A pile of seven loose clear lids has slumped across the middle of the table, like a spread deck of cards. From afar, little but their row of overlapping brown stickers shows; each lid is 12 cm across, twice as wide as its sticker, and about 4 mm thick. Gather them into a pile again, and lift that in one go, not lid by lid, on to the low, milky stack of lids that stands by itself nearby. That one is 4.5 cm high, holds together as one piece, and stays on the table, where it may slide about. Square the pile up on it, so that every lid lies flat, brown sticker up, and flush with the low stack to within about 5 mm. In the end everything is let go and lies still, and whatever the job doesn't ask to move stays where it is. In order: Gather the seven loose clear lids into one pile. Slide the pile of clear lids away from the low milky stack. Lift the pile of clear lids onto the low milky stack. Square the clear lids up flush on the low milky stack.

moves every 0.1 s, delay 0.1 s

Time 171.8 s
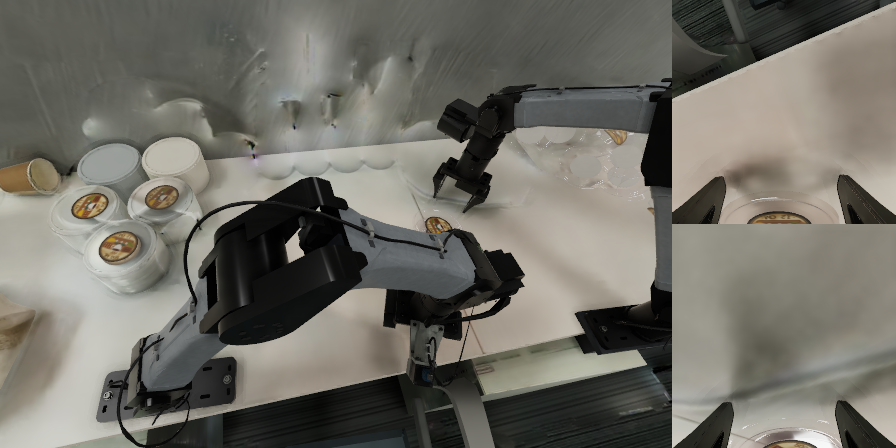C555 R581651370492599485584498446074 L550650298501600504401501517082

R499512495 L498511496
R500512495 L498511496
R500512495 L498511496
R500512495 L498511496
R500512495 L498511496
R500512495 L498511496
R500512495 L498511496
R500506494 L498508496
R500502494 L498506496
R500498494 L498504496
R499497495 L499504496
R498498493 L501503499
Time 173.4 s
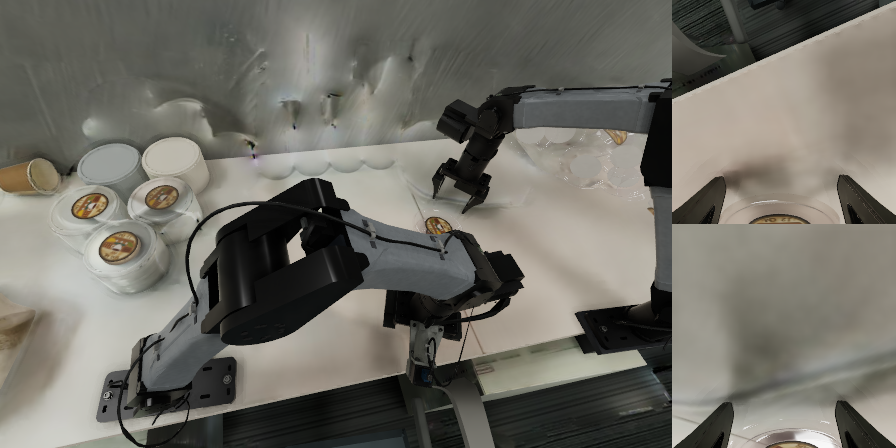C555 R581651370492599485584498446074 L550650298501600504402500517082

R497498487 L509502505
R498498489 L507502503
R499498491 L505502502
R499498492 L504503502
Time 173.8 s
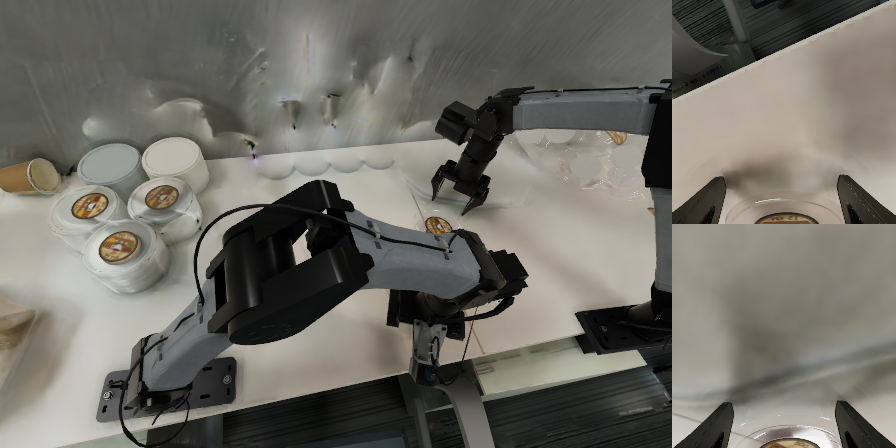C555 R580651369493599485584498446074 L551650298501600504402500518082

R499498492 L504502502
R499498492 L504503502
R499498492 L504502502
R499498492 L504502502
R499498492 L504502502
R499498492 L504503502
R499498493 L504503502
R499498496 L503502502
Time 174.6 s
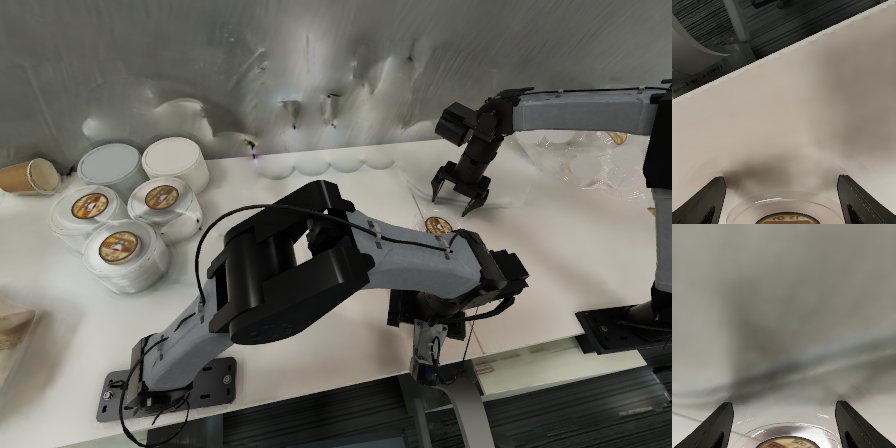C555 R580651367493598484585497447074 L552650298501600504402500518082

R500499498 L503502502
L503502502
L503502501
L502502501
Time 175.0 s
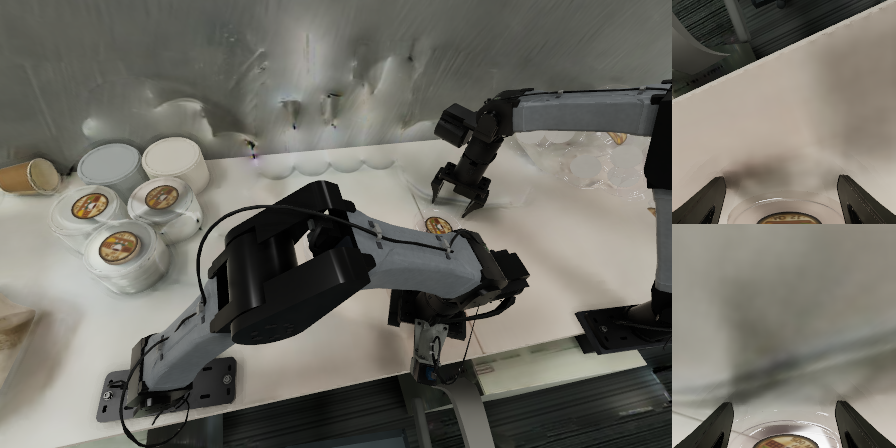C555 R580651366493598484585497447074 L552650298501600504402500519082

L502503501
L502502501
L502502501
L502502502
L502502501
L502502501
L502502501
L502503501
L502502502
L502502501
L501502501
R496499496501498501500 L501502501
R493499492501496501500 L501502501
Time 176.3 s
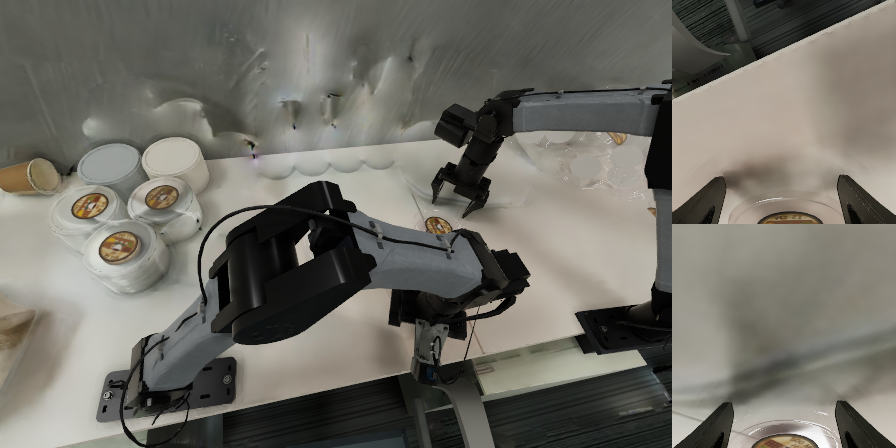C555 R580650366494598484585497447074 L552650298501600504402500519082

R488499487501495501500 L501502501
R484499485501494501500 L501502501
R483499483501493501500 L501502501
R482499483501493501500 L501502501
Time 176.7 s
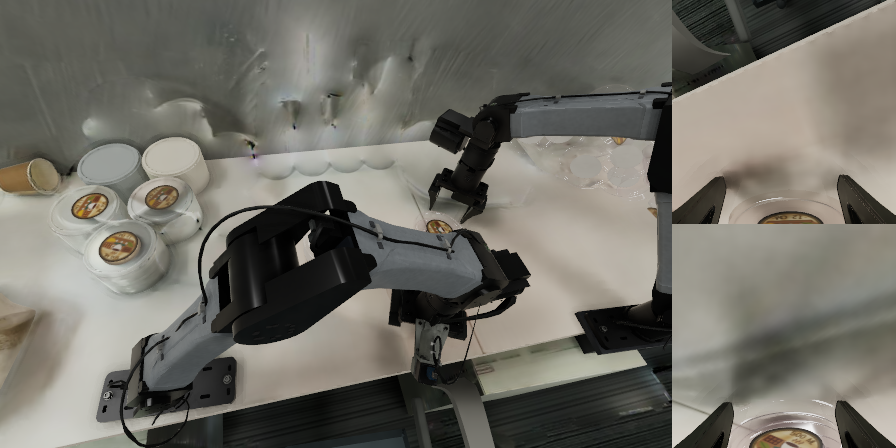C555 R576650360495598483588496453074 L553650298501600504402500519082

R483499483501493501500 L500502501
R484499484501493501500 L500502501
R484499484501493501500 L500502501
R484499483501493501500 L500502501
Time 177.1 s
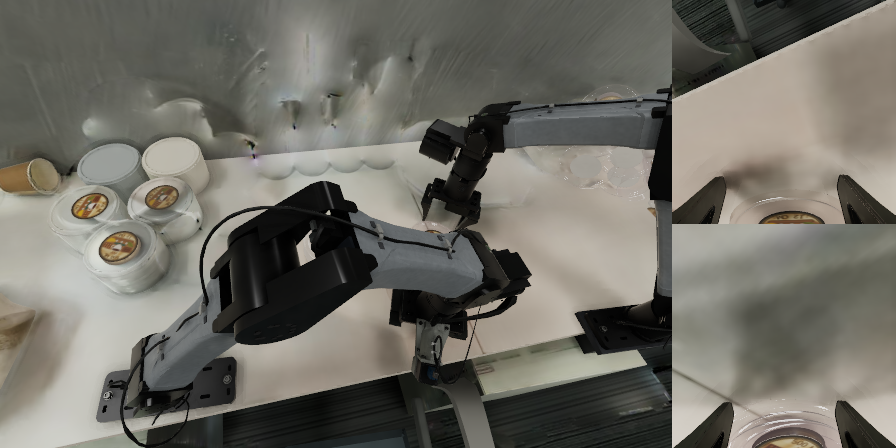C555 R572650352497598483592496461074 L553650298501600504402500519082

R485499483501493501500 L499502501
R485499483501493501500 L499502500
R486499485501494501500 L499502500
R487499486501494501500 L499502500
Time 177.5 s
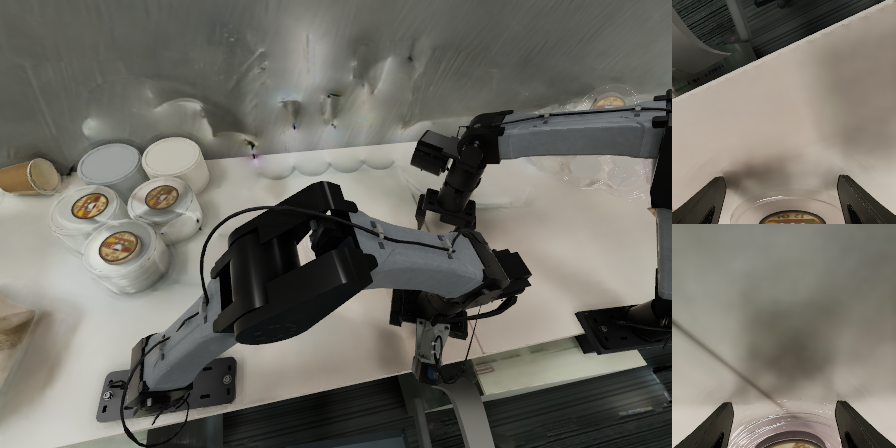C555 R568650345498598482595496469074 L553650298501600504402500519082

R491499493501496502500 L499502500
R494499499 L499502500
R496499504 L499502500
R497499505 L499502500
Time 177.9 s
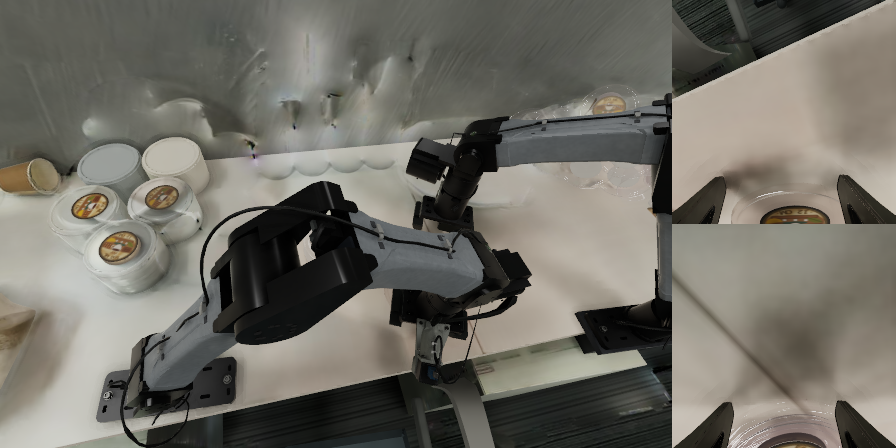C555 R566650342499598482596496471074 L553650298501600504402500519082

R496499505 L499502500
R496499505 L499502500
R496499505 L499502500
R496499505 L499502500
R496499505 L499502500
R497499504 L499502500
R498499504 L499502500
R498499504 L499502500
R498499503 L499502500
R498499503 L499502500
R498499504 L499502500
R498499504 L499502500
R498499504 L499502500
R498499503 L499502500
R498499503 L499502500
R497499503 L499502500
R498499503 L499502500
R498499503 L499502500
R498499503 L499502500
R497499503 L499502500
R497499503 L499502500
R495499498501501501500 L497502500
R493499493501502501500 L496502501
R490499487500503501500 L493502501
R488500479500504500500 L491501500
R486500475500504500500 L491501500
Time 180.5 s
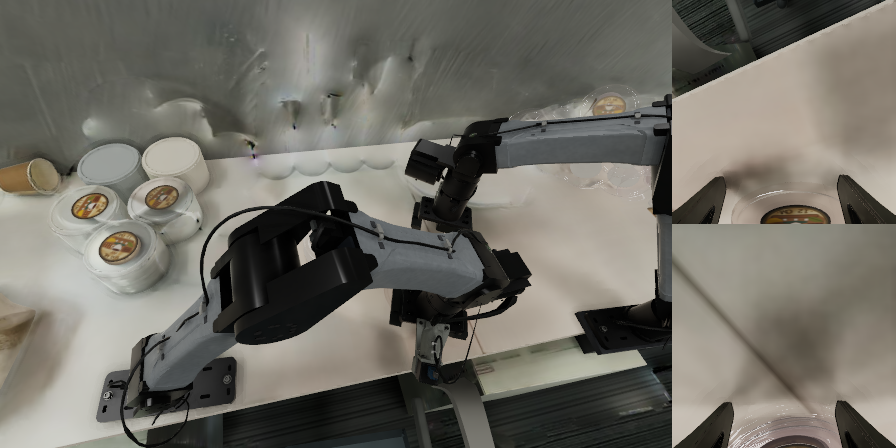C555 R564650340498598483596497471074 L553650298501600504402500519082

R486500475500503500500 L491501500
R488500477500503500500 L491501500
R488500479 L491502500
R487500480 L491502500
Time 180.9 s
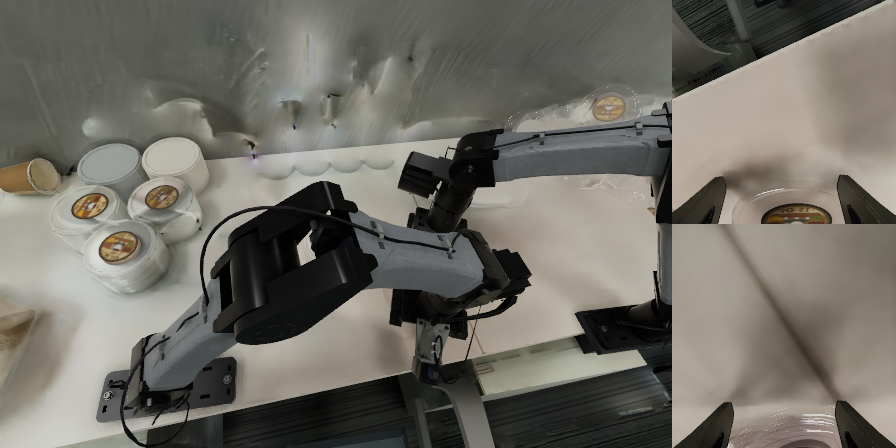C555 R561650333498599483595496470074 L553650298501600504402500519082

R486500481500501500500 L491501500
R487500484500499500500 L490502500
R486501485 L491502500
R489503487 L491502500
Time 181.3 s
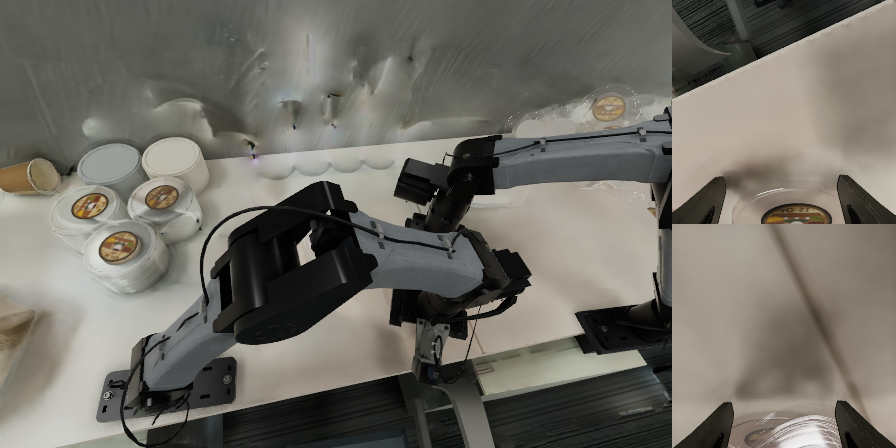C555 R558649330498599485596497471074 L553650298501600504402500519082

R492505489 L491502500
R494506490 L491502500
R494506490 L491501500
R495507491 L491501500
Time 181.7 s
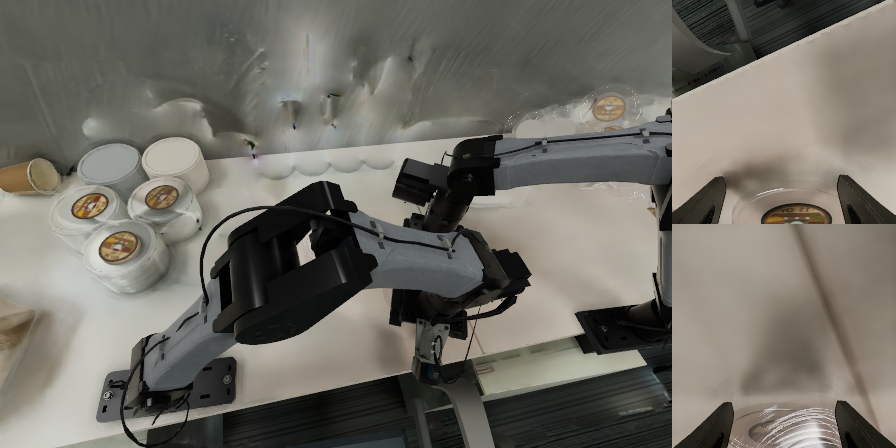C555 R558649329498599486596498471074 L553650298501600504402500519082

R495507491 L491501500
R495507491 L491502500
R496508491 L491502500
R496508492 L491501500
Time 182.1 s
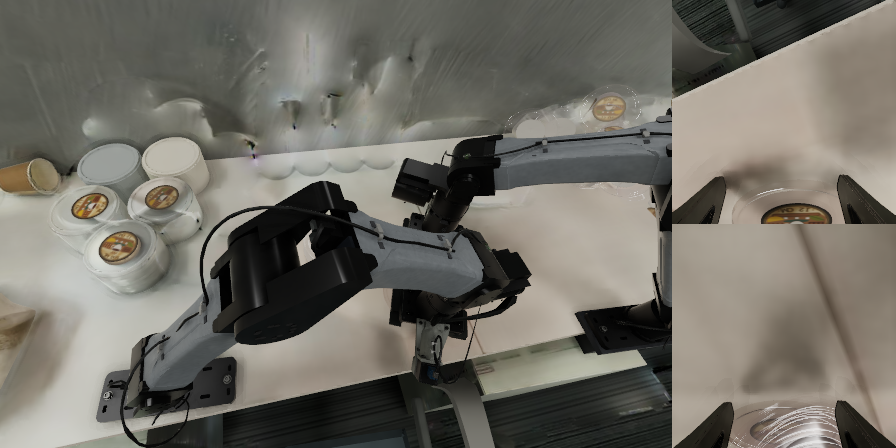C555 R557648329498599486596498471074 L553650298501600504402500519082

R496508492 L491502500
R496508492 L491501500
R496508492 L491502500
R496508491 L491502500
R497508492 L491502500
R497508492 L491502500
R499505497 L494499500
R501502502 L497496501
R501502505498499500500 L497496499
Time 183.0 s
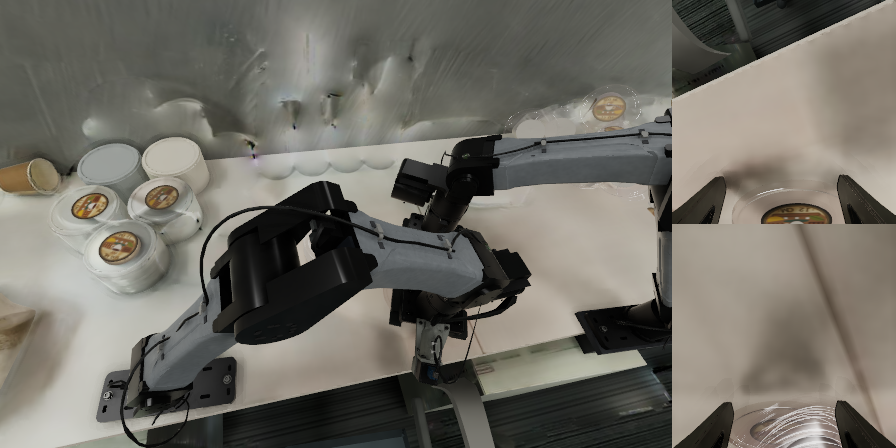C555 R557648329498599486596498471074 L553650298501600504402500519082

R502503508 L499496497
R503504512 L500496493
R503505512498498500500 L500496490
R503505513 L499497488
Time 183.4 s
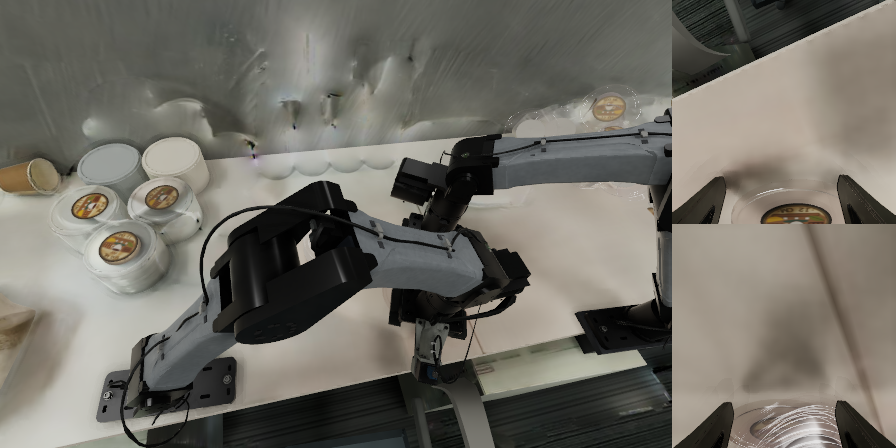C555 R557648329497599484596498472074 L552650298500600503402500518082

R504506513 L499497488
R504505511 L498497489
R504504510 L498497490
R504503510 L497497492
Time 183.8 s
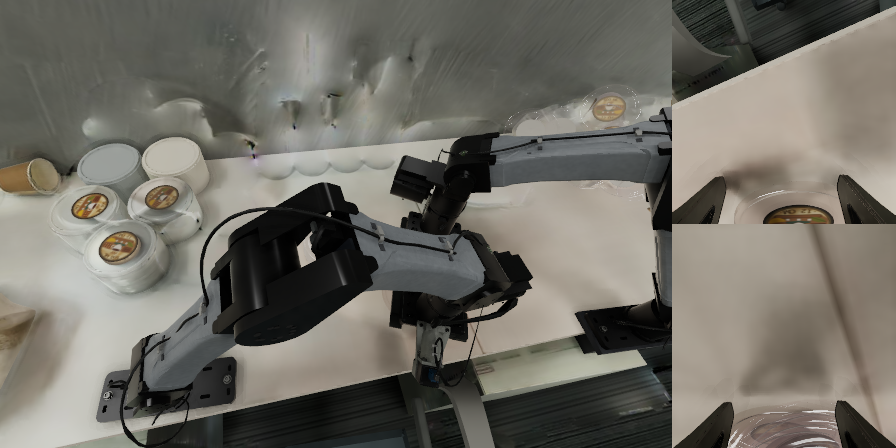C555 R557649330497599483596498473074 L553650298501600503402500518082

R504503510 L497497492
R504503510 L497497492
R504503510 L497497492
R504504510 L497497492
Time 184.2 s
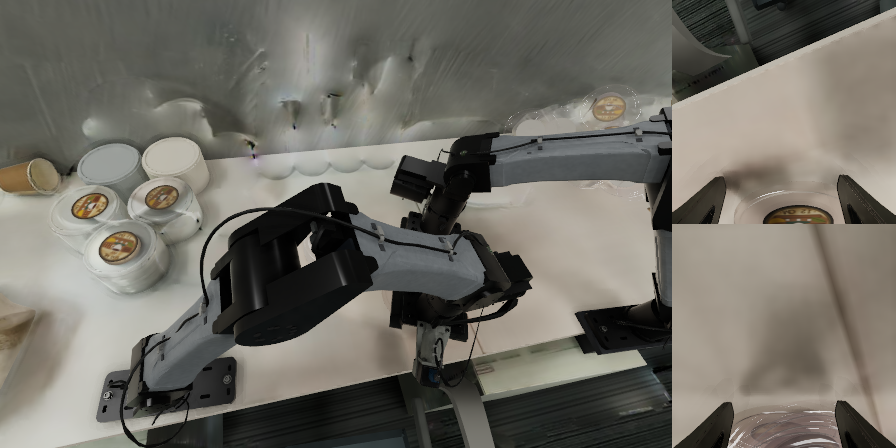C555 R557649330497598483596498473074 L552650297501600504401500517082

R504504510 L497497493
R504503508 L498497496
R504503507 L499497497
R503502506 L499497498
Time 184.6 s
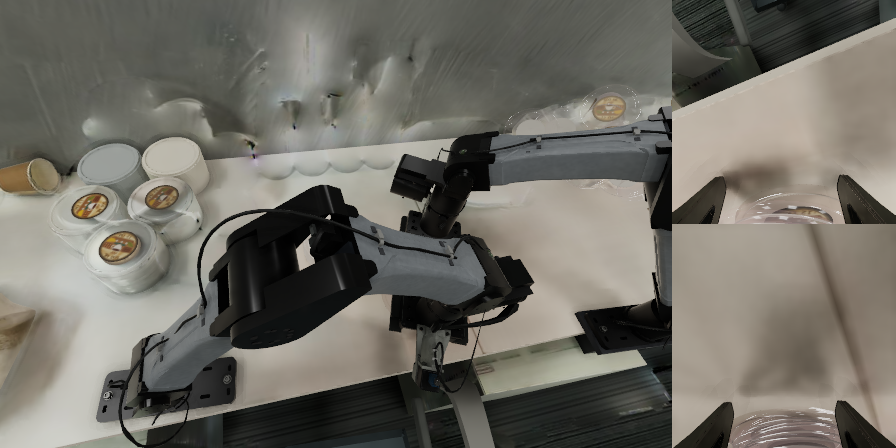C555 R557649331497598483596498473074 L552650296500600504401500517082

R503502506 L499497498
R503502507 L499497498
R503502507 L499497498
R503502506 L499497498
R504502506 L499497498
R504502506 L499497498
R504502506 L499497498
R504502506 L499497497
R504502506 L499497498
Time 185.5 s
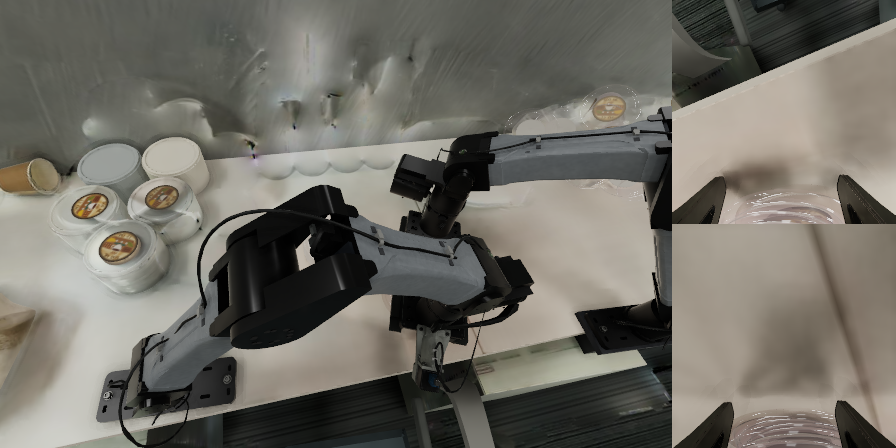C555 R557649331497598483596498473074 L552650296500600504401500517082

R504502506 L500497498
R503502506 L500497499
R503502504 L500497499
R502502502 L500497499
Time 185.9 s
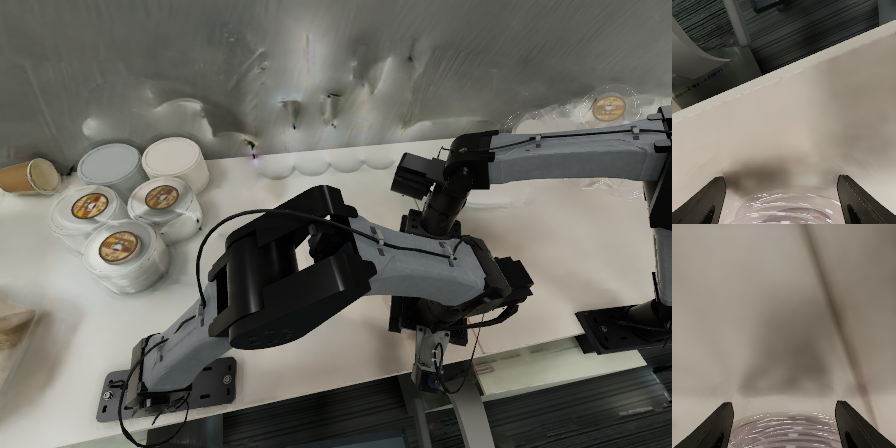C555 R557649332497598483596498473074 L552650296500600504402499517082

L500497499
L501497499
L501498500
L501498500
R494503499505491498500 L501491496500500499492
R486506498509482498500 L501485492500500499492
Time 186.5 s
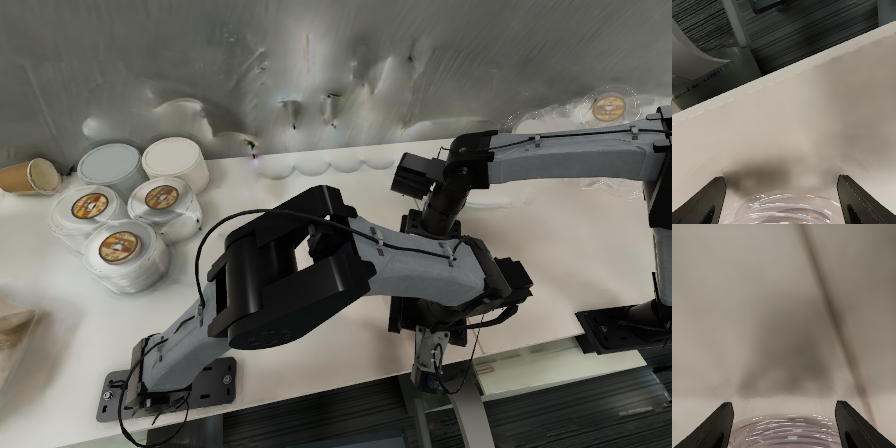C555 R557649332497598483596498474074 L552650295500600504402499518079

R481508498511476499500 L501475486501497495500
R479508492511472499500 L504465483503495490500
R483508489509473499500 L507460480505490482500
R487509489508475499500 L509461479507487477500
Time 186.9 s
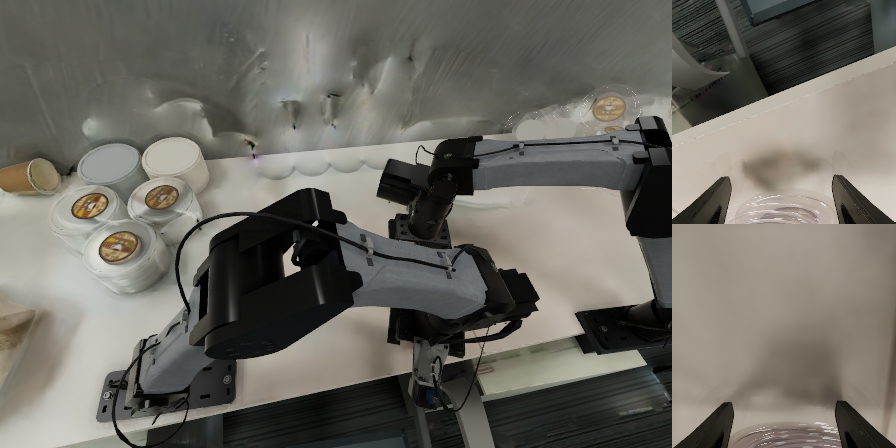C555 R552651332500600490600499494074 L550646289502600504401501517074

R492509486505478499500 L506471479509483475500
R495509482503480498500 L505480481510480474500
R496508478502482498500 L505486483511476471500
R497508474501483498500 L505487485512473468500
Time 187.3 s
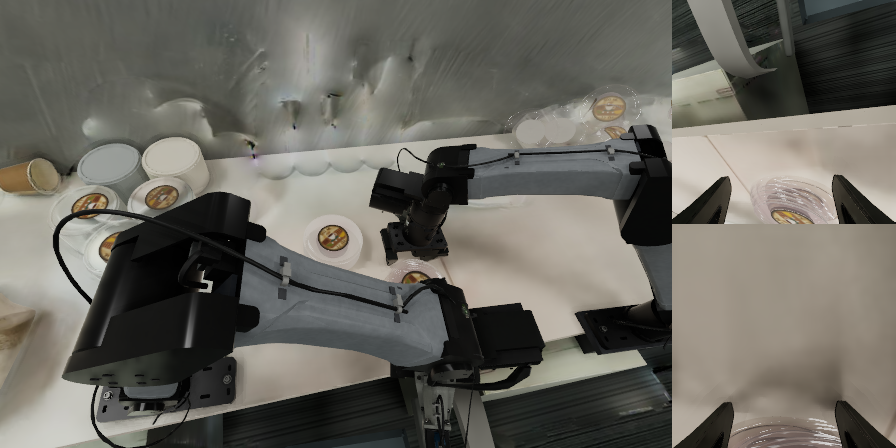C555 R549651329502600495599499516074 L552638277534593515406534506074

R499508471501484498500 L505487488513471466500
R503508469500485498500 L506486491513470465500
R508508468500486498500 L506488495514469464500
R513507465500486498500 L506489498514468463500
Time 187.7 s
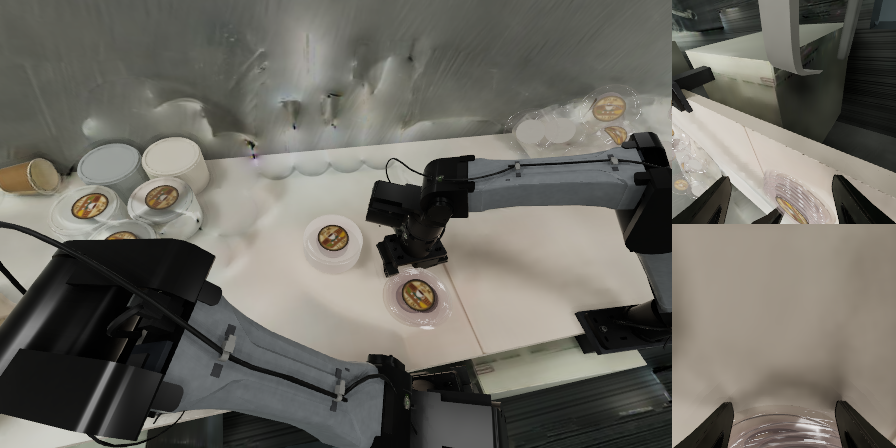C555 R548651324502600497596499527074 L554637268558575531422562495074

R516507461499486497500 L506495501514467463500
R517507460498486497500 L503506503515466465500
R516507462498486497500 L500511506515468469500
R516507464498485497500 L498508507514471471500
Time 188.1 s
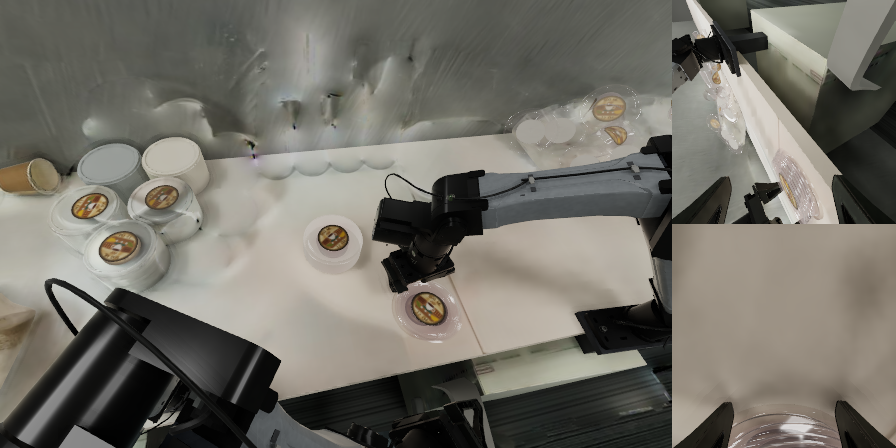C555 R551651316501600499592499540074 L558639261572541556459590487074

R515507465498485497500 L498504509512475474500
R515507466498486496500 L500501507511478477500
R515505468498488497500 L502499505509482482500
R515503471498491497500 L502499503508485486500
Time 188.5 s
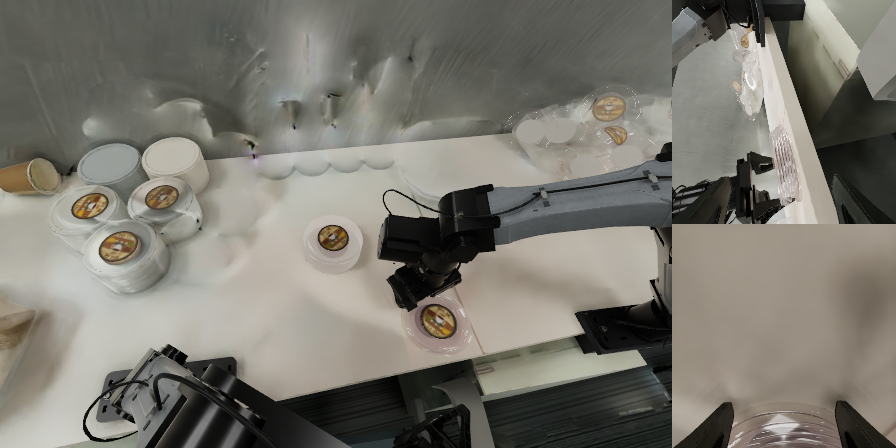C555 R553651310502600499587499549074 L557642261569520570483598489074

R514503477498493497500 L502497504507488492500
R511503482498495497500 L501498504506491497500
R510503485498496498500 L502496503504493499500
R508503486498497498500 L504496502502495498500
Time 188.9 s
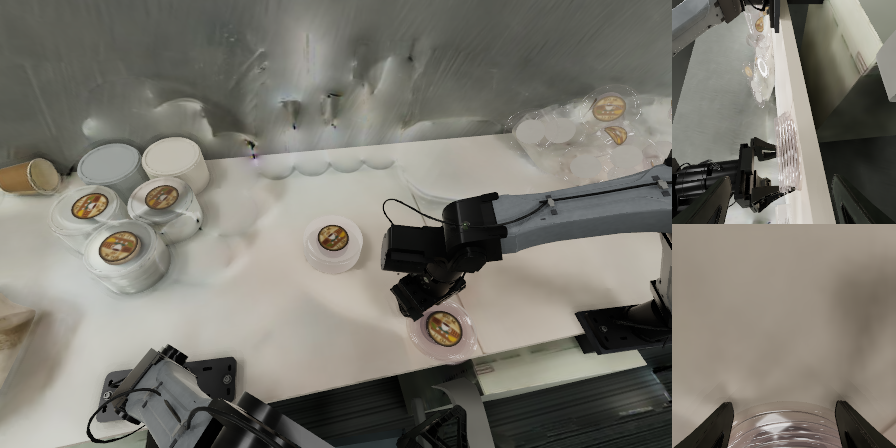C555 R554651307503600499585498552074 L557643261564511576491599493074

R509503486498497498500 L505497501501496497500
R509503486499497498500 L505496500500496497500
R509503486499497498500 L504497500501496497500
R509503486499497498500 L505497500500496496500
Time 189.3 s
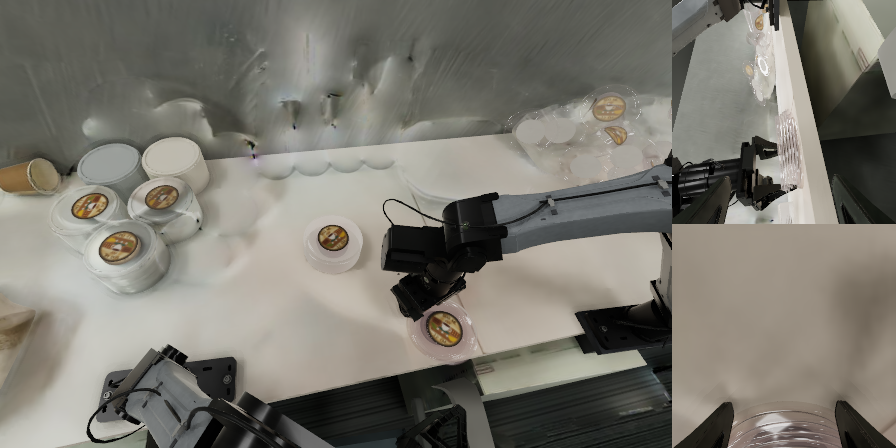C555 R554651307503600499585498552074 L557643261564511576489599495074

R509503486499497498500 L505496500500496496500
R509503486498497498500 L505497501500496497500
R509503486498497498500 L505497501500496497500
R509503486499497498500 L505497500500496496500
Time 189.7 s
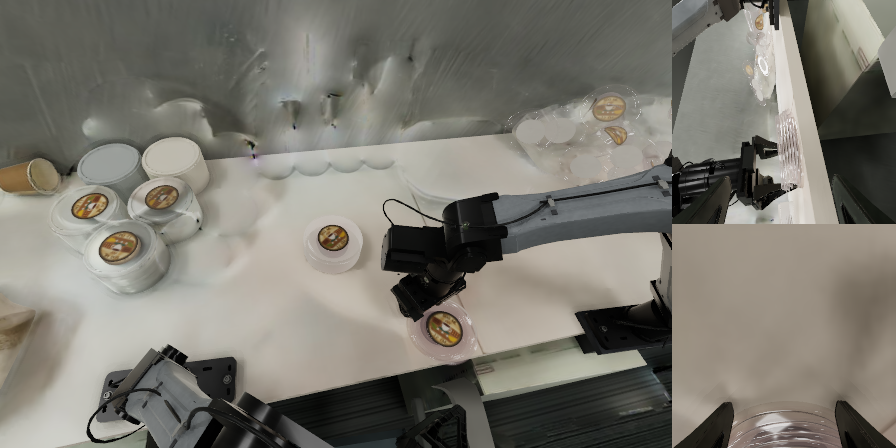C555 R554651307503600499585498552074 L557643261564511576490599495074

R509503487499497498500 L505496500500496496500
R509503487499497498500 L505496500500496496500
R509503486498497498500 L505496500500496496500
R509503486498497498500 L505496500500496496500
R509503487499497498500 L506496500500496496500
R509503487499497498500 L506496500500497496500
R509503487499497498500 L504498501500497497500
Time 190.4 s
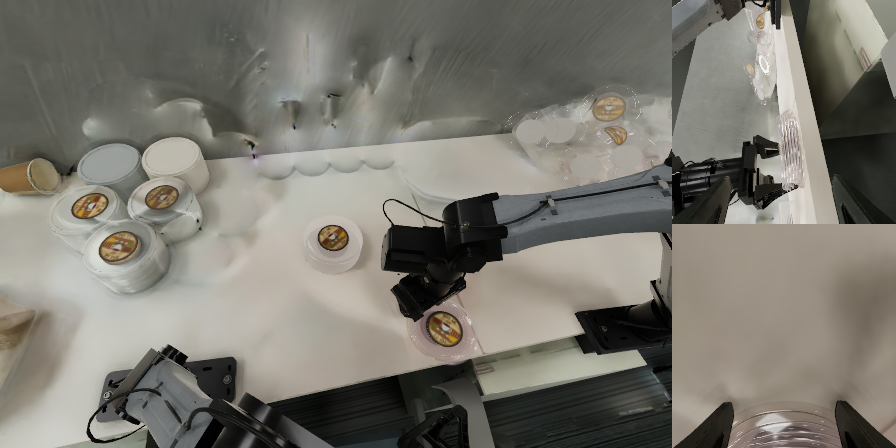C555 R554651307503600499585498552074 L557642261563510577492600494074

R509503486498497498500 L502501502
R509503486498497498500 L502501502
R509503487499497498500 L502501501
R509503487499497498500 L502501501
R509503487499497498500 L502501501
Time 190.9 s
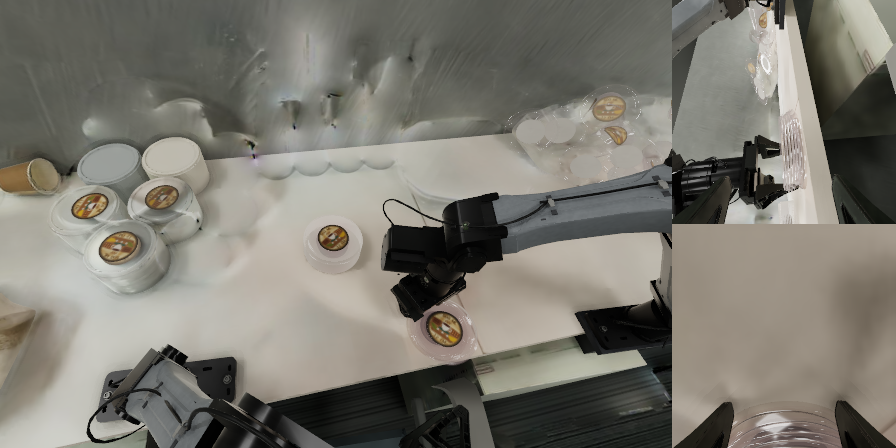C555 R554651307503600499585498552074 L557642261563509577492600494074

R509503487499497498500 L502501501
R511503483498497498500 L502501501
R514503479498497498500 L502501501
R518504472499497497500 L502501501
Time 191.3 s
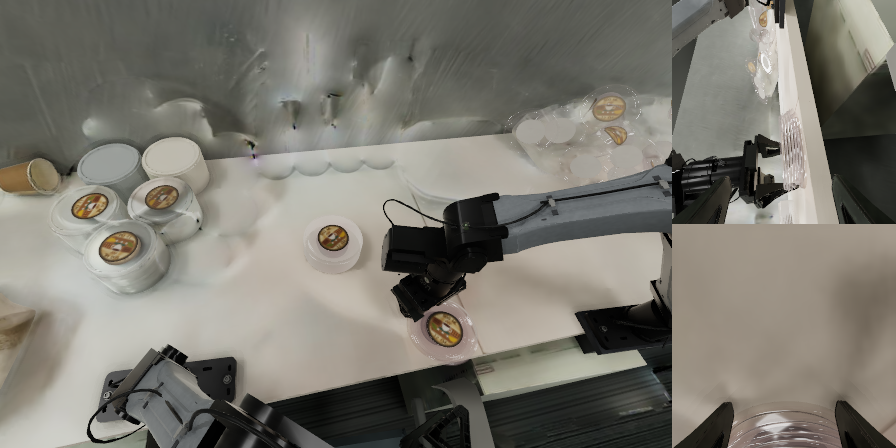C555 R555651306503600499585498553074 L557642261562509578493600494074

R520504467499497497500 L502501501
R519504469499498498500 L502501501
R518504473 L502501501
R509501490 L503501502
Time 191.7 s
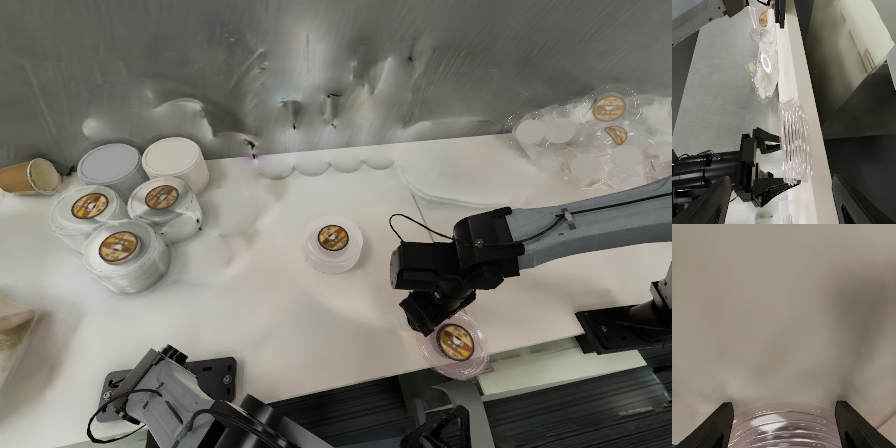C555 R557651301503600499583498555074 L557642261562509578493600494074

R501498504 L504502503
R495486514499497500500 L506503506500497499500
R490474521500494503500 L509503509500497499500
R487461528502489507500 L511503511500496499500
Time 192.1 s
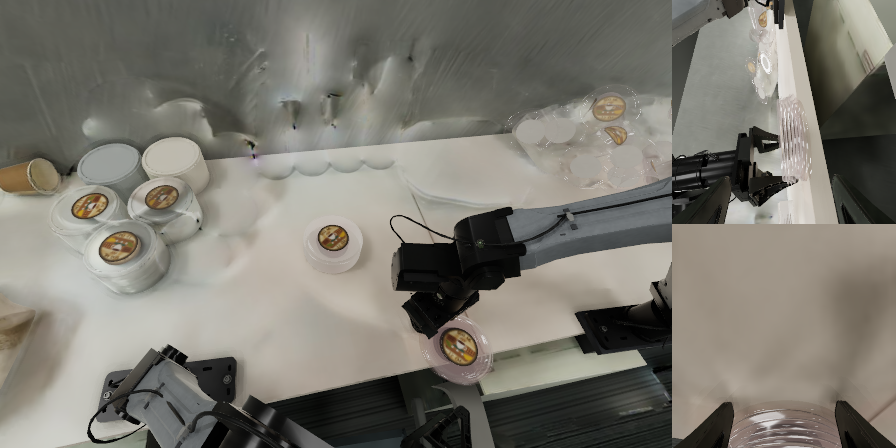C555 R558649301505600498583497556074 L558642261562509578493600494074

R486453530503484510500 L513504515500496500500
R487449536505476514500 L514504518500496500500
R486444543507471518500 L514505518500496500500
R486439552509464523500 L515506518500497500500
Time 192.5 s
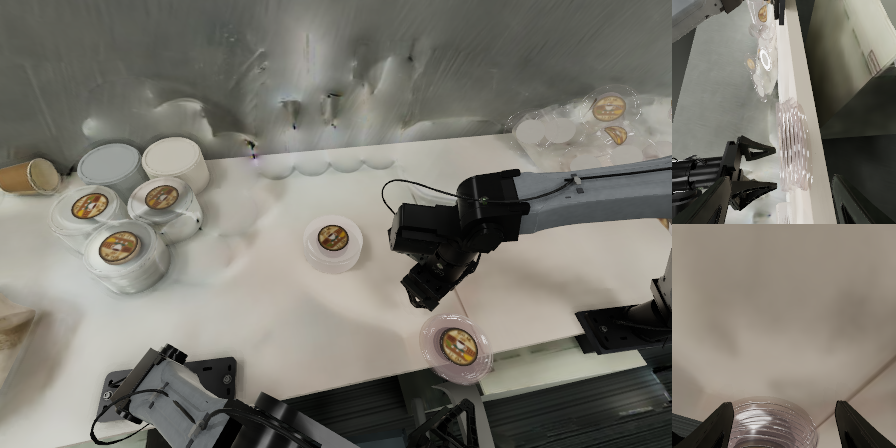C555 R556641312501600498574501567074 L561643264560508580494600494074

R486438557511458525500 L516505519
R487444556512456525500 L518505523500498501500
R490452550511455522500 L519505526501497502500
R490460543510457520500 L520505526
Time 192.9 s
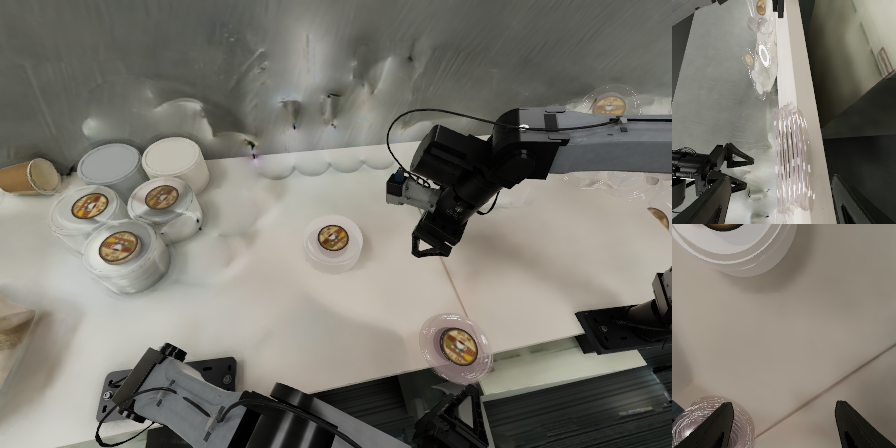C555 R552627335476597503541507591074 L566644270557508582494600494074

R487463538509459519500 L518505525500498501500
R483462535508462520500 L515504520
R481465533508464520500 L513503516
R483477524506470515500 L510503510
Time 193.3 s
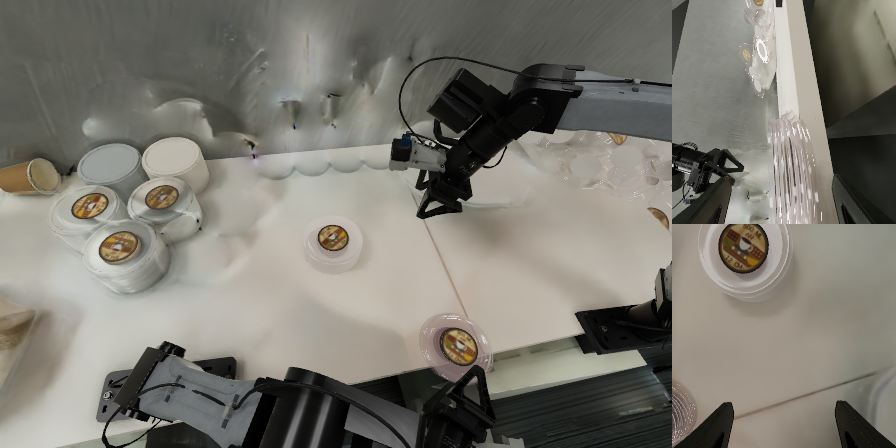C555 R550619348462592499511505599074 L569645276555509583494600494074

R487488516504476511500 L507503507
R490494503501483507500 L506502506
R493494497500489505500 L505501506
R494493495500493504500 L505501506
